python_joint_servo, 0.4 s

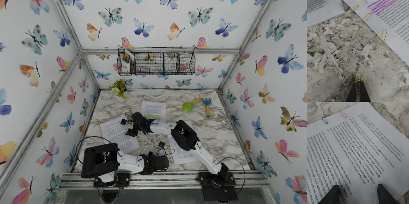R joints 55 148 111 -7 -20 -18, 318 255 15, 12 76 -64, 99 -14 2, 60. L joints -81 90 30 -1 -31 -42, 138 27 20, 59 -32 -74, -49 -87 -2, 7. Camera -123 67 890, 63 -1 -78, -1 -100 0
right.servo_j([0.966, 2.577, 1.941, -0.121, -0.341, -0.322])
right.gripper.move(0.060)
left.servo_j([-1.412, 1.568, 0.525, -0.024, -0.547, -0.739])
left.gripper.move(0.007)

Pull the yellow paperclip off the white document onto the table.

right.servo_j([0.967, 2.604, 1.923, -0.144, -0.321, -0.324])
right.gripper.move(0.059)
left.servo_j([-1.422, 1.571, 0.507, 0.017, -0.579, -0.758])
left.gripper.move(0.025)
